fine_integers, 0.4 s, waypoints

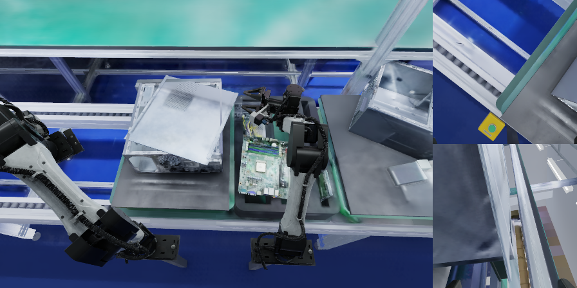R 533 -108 166, 28 96 -2, 16 -3 99, 68. L 190 433 308, 39 29 -88, 62 -79 1, 94. Camera -98 -25 858, 52 3 -85, 4 -100 -2
53275,-10769,16593,4841,21324,21380,6821,19042,43286,30819,-27450,-9488,-7107,9400

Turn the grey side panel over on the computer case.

53073,-9681,15752,2248,21315,21298,6772,19041,43288,30819,-27453,-9511,-7125,9400
